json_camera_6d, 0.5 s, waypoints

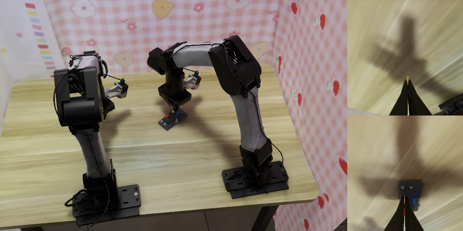R 5 -25 1234, 1 63 77, 68 56 -47, 3. L -242 8 1177, 0 63 78, 68 57 -47, 3. Camera 980, 0 -62 -78
{"right": {"position": [0.005, -0.025, 1.234], "rotation": [0.737, -0.530, 0.420, 0.676, 0.564, -0.474], "gripper": 0.003}, "left": {"position": [-0.242, 0.008, 1.177], "rotation": [0.736, -0.527, 0.424, 0.677, 0.570, -0.466], "gripper": 0.003}}

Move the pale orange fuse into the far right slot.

{"right": {"position": [0.007, -0.041, 1.209], "rotation": [0.737, -0.527, 0.423, 0.675, 0.602, -0.426], "gripper": 0.000}, "left": {"position": [-0.242, 0.008, 1.177], "rotation": [0.736, -0.527, 0.425, 0.677, 0.570, -0.466], "gripper": 0.000}}
